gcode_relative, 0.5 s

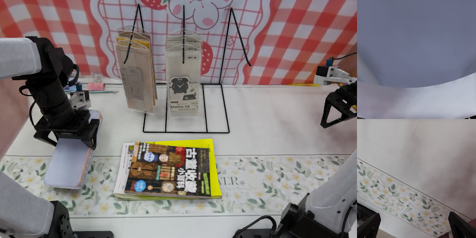R 265 -408 112, -11 21 -97, 42 -88 -24, 94. L 226 246 67, -13 -3 -99, -10 -99 5, 86. Camera -81 0 551, 62 -2 -78, -2 -100 1

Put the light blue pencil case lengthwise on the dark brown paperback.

T1 G91 G1 X0.0 Y0.0 Z0.0 A0.0 B0.0 C0.0 S94.6
T2 G91 G1 X-33.1 Y-43.0 Z22.4 A-3.2 B-8.2 C-6.6 S79.3
